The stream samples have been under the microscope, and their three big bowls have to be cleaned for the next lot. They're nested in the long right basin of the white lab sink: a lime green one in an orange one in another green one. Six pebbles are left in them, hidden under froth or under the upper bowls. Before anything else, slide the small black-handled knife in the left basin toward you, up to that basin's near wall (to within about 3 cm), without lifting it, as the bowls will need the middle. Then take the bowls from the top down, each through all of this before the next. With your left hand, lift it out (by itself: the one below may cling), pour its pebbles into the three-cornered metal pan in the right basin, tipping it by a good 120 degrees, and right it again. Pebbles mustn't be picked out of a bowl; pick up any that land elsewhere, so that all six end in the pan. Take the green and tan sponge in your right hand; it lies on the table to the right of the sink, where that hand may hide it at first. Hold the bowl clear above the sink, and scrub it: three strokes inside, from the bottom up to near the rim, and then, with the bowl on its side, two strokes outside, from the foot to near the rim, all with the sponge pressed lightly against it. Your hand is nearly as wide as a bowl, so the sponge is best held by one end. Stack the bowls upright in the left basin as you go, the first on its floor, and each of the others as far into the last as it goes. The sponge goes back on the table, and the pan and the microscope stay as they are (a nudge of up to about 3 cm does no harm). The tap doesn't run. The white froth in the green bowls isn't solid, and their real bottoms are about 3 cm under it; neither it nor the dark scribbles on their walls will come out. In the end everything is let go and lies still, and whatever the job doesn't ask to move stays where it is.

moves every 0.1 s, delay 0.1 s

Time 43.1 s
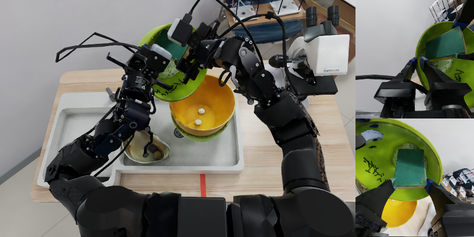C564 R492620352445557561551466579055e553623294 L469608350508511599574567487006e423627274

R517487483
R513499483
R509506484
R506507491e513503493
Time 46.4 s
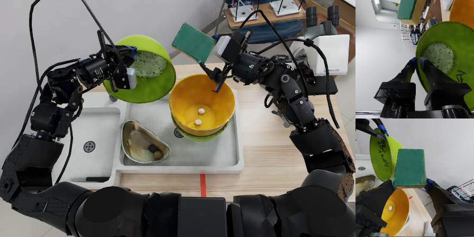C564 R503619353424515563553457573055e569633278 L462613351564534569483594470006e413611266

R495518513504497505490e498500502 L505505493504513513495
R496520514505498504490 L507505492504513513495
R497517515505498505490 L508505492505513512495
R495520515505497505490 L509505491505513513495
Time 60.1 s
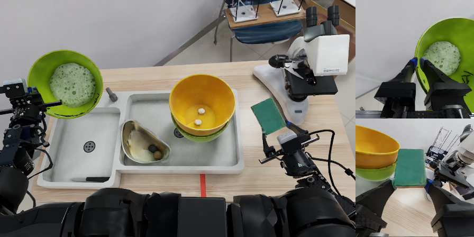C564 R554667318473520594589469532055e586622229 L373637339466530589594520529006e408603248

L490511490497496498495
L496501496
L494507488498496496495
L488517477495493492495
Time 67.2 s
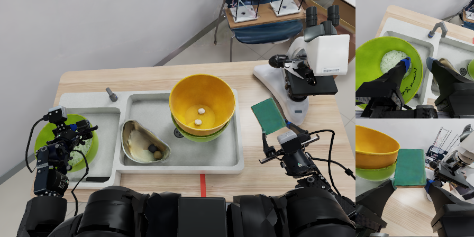C564 R554667318473520594589469532055e586622229 L402670328494567574597488519038e417629238

L527491515504506499500
L535490517504509498500
L521491512503506499500
L521490512504505500500
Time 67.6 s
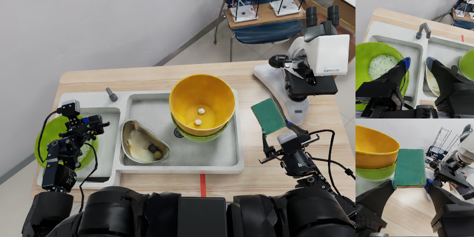C564 R554667318473520594589469532055e586622229 L413669332502565576599486509038e418630240

L528490513504507499500
L536489515504509498500
L521490511503505499500
L522489510503505500500
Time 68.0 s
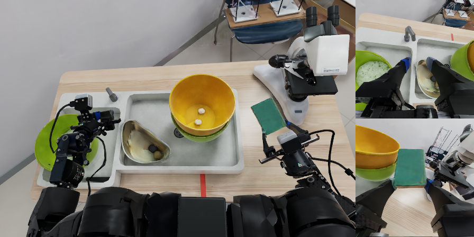C564 R554667318473520594589469532055e586622229 L424667336511563577599483500038e419632243

L528488512504506500500
L536487514504509498500
L522490510503505499500
L520488510503505500500
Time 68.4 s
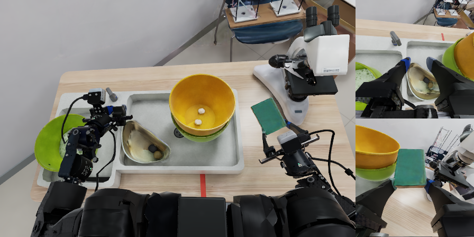C564 R554667318473520594589469532055e586622229 L434665339518562577598483490038e420634247

L528487511503506500500
L535485513504508499500
L522489509503505499500
L521489510503505500500
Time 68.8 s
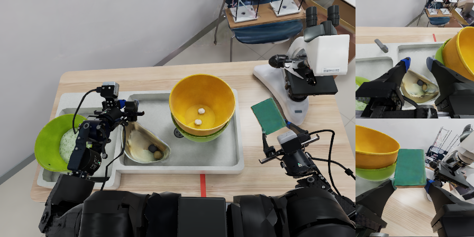C564 R554667318473520594589469532055e586622229 L446662343526560575596482480038e422636252

L527488511503506501500
L535485513503507501500
L521488510503504500500
L522489510503505500500
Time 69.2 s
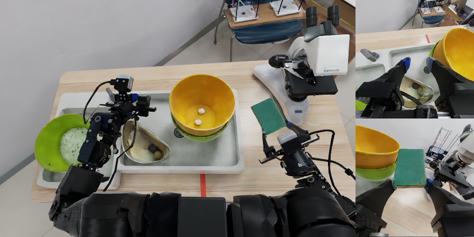C564 R554667318473520594589469532055e586622229 L457659346532559574595483472038e425638258

L527490511502506502500
L533489512502507502500
L521491510502504501500
L516495508501503502500
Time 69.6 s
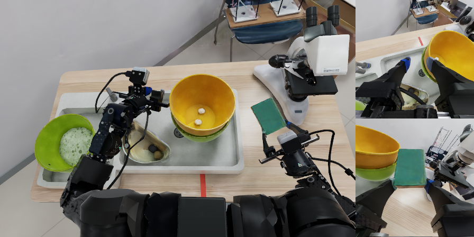C564 R554667318473520594589469532055e586622229 L468657349537560571592486463038e428639264

L514497508501502503500
L516496507501503501500
L511497506501502501500
L508497506
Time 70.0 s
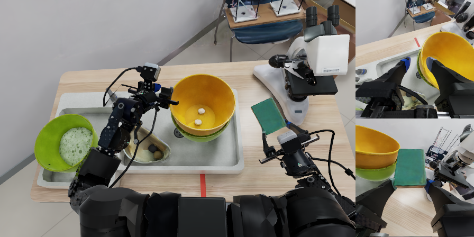C564 R554667318473520594589469532055e586622229 L475657351538561569591490459038e432640268

L507497505501501501500
L505497505
L504497505
L505497504501500500500
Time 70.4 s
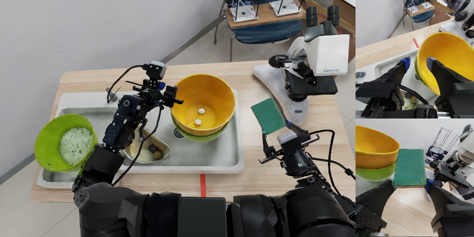C564 R554667318473520594589469532055e586622229 L478657351539562568590491457038e433640270

L505497504501501501500
L502497504
L499496503
L497497503
